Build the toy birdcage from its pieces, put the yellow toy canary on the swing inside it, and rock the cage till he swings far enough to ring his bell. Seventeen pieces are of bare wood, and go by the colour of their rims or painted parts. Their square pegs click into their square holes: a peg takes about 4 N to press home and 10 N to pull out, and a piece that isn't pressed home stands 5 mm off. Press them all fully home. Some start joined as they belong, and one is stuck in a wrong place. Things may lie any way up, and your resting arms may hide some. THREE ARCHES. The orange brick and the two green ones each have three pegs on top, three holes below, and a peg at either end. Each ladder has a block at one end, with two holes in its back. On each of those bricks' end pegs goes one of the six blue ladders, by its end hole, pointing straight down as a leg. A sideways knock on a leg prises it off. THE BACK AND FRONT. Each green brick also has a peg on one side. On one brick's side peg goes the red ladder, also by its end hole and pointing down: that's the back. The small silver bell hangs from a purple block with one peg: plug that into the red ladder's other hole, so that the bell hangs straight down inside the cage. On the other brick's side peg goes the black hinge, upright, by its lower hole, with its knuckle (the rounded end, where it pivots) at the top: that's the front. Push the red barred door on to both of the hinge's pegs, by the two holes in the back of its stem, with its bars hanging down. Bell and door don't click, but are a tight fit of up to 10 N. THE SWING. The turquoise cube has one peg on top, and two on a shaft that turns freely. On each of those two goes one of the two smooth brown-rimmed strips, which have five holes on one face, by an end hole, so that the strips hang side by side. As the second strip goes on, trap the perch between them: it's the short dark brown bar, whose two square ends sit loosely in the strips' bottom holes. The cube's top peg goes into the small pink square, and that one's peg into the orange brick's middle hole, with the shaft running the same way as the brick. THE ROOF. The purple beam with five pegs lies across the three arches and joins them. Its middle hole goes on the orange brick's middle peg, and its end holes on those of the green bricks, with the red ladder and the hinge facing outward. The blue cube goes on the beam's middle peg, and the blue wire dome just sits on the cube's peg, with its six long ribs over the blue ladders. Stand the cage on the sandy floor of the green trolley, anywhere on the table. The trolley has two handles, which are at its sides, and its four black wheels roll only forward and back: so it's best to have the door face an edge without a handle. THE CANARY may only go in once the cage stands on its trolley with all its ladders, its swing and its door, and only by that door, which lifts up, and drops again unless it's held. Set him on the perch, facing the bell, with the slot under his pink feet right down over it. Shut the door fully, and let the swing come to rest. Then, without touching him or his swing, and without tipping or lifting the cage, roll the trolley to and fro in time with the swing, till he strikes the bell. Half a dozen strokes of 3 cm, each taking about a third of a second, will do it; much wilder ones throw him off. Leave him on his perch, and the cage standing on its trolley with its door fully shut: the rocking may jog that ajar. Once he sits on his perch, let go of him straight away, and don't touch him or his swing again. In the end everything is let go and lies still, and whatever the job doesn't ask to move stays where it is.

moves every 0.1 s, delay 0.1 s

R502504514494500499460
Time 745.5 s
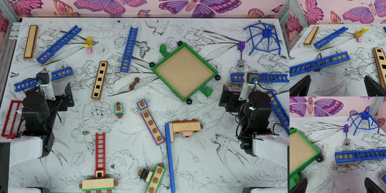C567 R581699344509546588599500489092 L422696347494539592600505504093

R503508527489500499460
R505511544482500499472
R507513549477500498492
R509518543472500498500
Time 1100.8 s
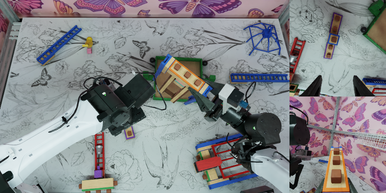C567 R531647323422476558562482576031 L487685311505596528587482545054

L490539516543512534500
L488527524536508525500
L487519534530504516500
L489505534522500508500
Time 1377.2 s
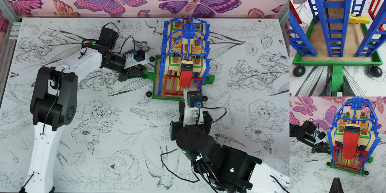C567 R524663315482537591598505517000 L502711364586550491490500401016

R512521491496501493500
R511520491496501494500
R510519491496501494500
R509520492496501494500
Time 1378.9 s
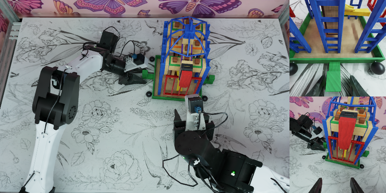C567 R527668312485542590599501516045 L501716363586549489488498401043

L500486506
L501486505
L501487505
L502487504503499499500
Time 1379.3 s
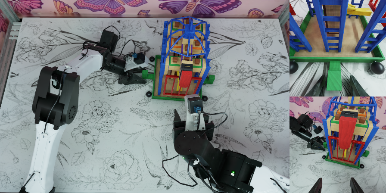C567 R527668312485542589599500516045 L501716363585551489489496401043

L502488504503499498500
L502488503503500498500
L502491502503501497500
L501497500
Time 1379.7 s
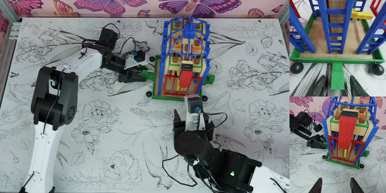C567 R527668312485542589599500516045 L501713364585551491491498400043

hold
L501501498
L501501497
L501501497
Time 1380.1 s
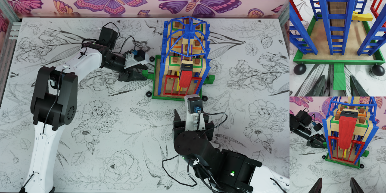C567 R527668312485542590599500516045 L501712365586551492491499400043

L501501497
L500501498
L500502498
L500502499
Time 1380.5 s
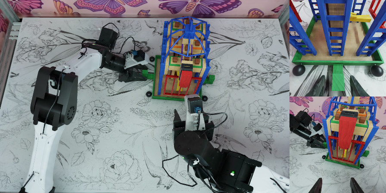C567 R527668312485542590599500516045 L502712364586550491490499400043

hold
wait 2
L493497501
L486493501
L480489501
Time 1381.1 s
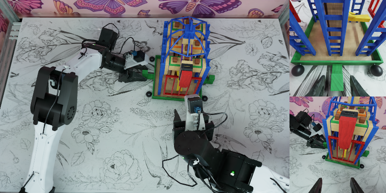C567 R527668312485542590599500516045 L501712364586550490489499401043

L476485503
L477481504
L483479503
L488478502
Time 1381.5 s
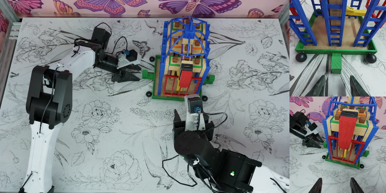C567 R527668312485542590599500516045 L494712364586550490490497401043

L491480501
L491482502
L490483503
L490483503
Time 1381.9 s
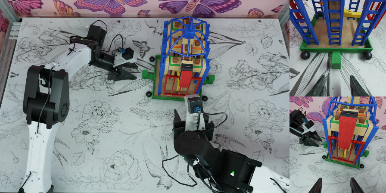C567 R527668312485542590599500516045 L492710364586550490489498401043

L490482503
L492483502
L495485502
L497486503
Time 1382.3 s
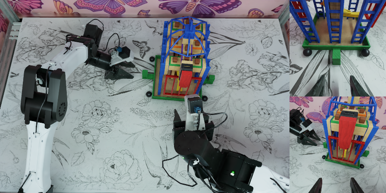C567 R527668312485542590599500516045 L489708365586550490489498401043

L498486503
L499487503
L499487503
L499489503
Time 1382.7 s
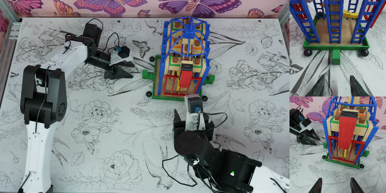C567 R527668312485542590599500516045 L489707365586550490489499401043

L498491502
L499496501
hold
L500502499
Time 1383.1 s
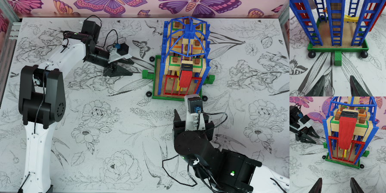C567 R527668313485542590599500516045 L489704365586549491489500401043

L500503499
L500503500
L500503500
L500503500
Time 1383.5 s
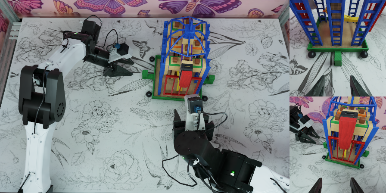C567 R527668313485542590599500516045 L489704365586549491489500401043

L500502500
L500503500
L500502500
L500502500
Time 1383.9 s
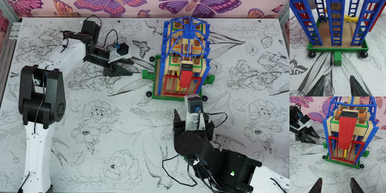C567 R527668313485542590599500516045 L489704365586549491489500401043

L500502500
L500502500
L500502500
L500502500
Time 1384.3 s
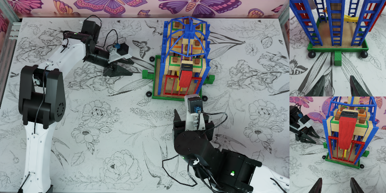C567 R527668313485542590599500516045 L489704365586549491489500401043

L500502500
L500503499
L500503499
L500503499
L500503499
L500503499
done
